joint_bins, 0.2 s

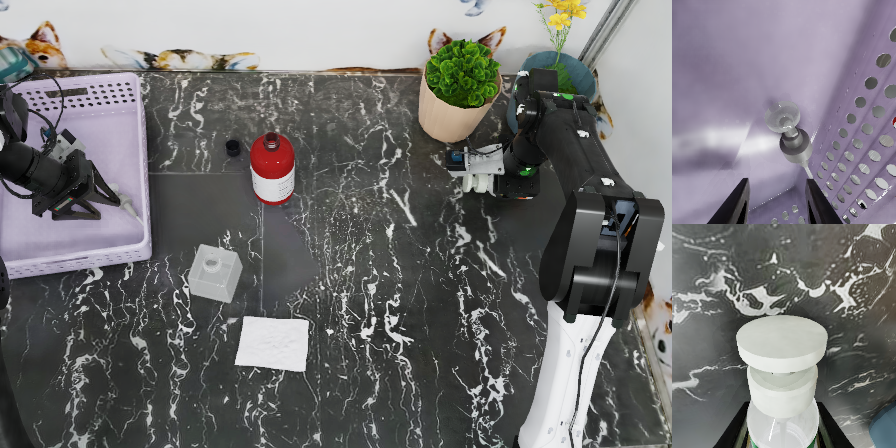R joints -9 137 116 -61 2 -90, 497 -380 26, 13 -6 -99, 98 -12 14, 45. L joints 11 142 120 -76 33 -4, 454 292 37, -1 -56 -83, 30 -79 53, 39. Camera -4 2 858, 45 -9 -89, -5 -100 7

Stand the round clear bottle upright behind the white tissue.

128 128 130 126 128 128 0 128 128 128 128 128 128 109
